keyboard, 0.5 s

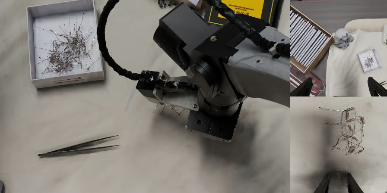R 88 783 237, 2 100 -1, 32 0 95, 31. L -321 487 409, 8 87 49, 98 2 -19, 93. Camera 797, -2 94 33, 100 2 0

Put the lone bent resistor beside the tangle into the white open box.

R> r2 x31
